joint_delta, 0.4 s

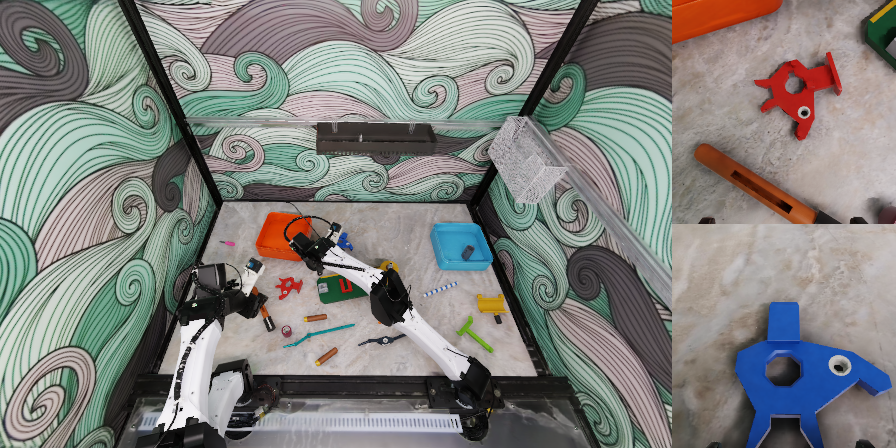R joints 51 164 153 -62 50 71, 469 57 35, 72 -35 -60, -46 -89 -3, 61. L joints 13 49 38 -47 23 33, 228 286 137, 57 -28 -78, -47 -88 -2, 61. Camera -135 54 887, 65 0 -76, 1 -100 1

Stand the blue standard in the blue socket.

R487511456566492476499 L500500500500500500499
